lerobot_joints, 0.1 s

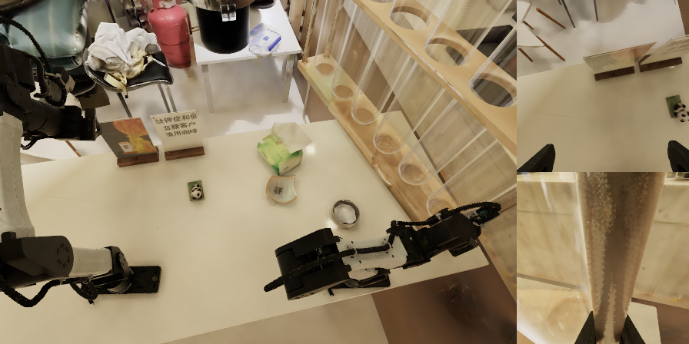R joints -78 36 10 11 -10 -2, 90 -581 158, 37 -89 -25, -92 -39 0, 19. L joints 13 76 97 -83 5 12, 273 358 304, 47 1 -88, 0 -100 -1, 94. Camera -160 -30 841, 51 -3 -86, -3 -100 2
{"right_j1.pos": -77.7, "right_j2.pos": 36.0, "right_j3.pos": 9.8, "right_j4.pos": 11.4, "right_j5.pos": -10.2, "right_j6.pos": -2.4, "right_grip.pos": 20, "left_j1.pos": 13.1, "left_j2.pos": 76.5, "left_j3.pos": 97.1, "left_j4.pos": -83.3, "left_j5.pos": 5.3, "left_j6.pos": 12.1, "left_grip.pos": 100}

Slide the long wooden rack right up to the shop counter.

{"right_j1.pos": -88.4, "right_j2.pos": 34.1, "right_j3.pos": 10.2, "right_j4.pos": 12.1, "right_j5.pos": -8.7, "right_j6.pos": -5.1, "right_grip.pos": 0, "left_j1.pos": 13.1, "left_j2.pos": 76.5, "left_j3.pos": 97.1, "left_j4.pos": -83.3, "left_j5.pos": 5.3, "left_j6.pos": 12.1, "left_grip.pos": 100}
